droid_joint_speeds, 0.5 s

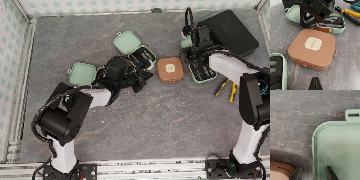R joints 15 115 77 -17 -1 -1, 479 -176 39, 53 15 -84, 27 -96 0, 35. L joints -30 114 52 32 33 17, 371 -13 57, 37 -83 -42, -91 -41 1, 0. Camera -20 47 880, 37 1 -93, -3 -100 -2

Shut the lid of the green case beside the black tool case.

[0.00, 0.00, -0.23, 0.44, -0.02, 0.00, 0.61, 0.00, 0.00, 0.00, 0.00, 0.00, 0.00, 1.00]
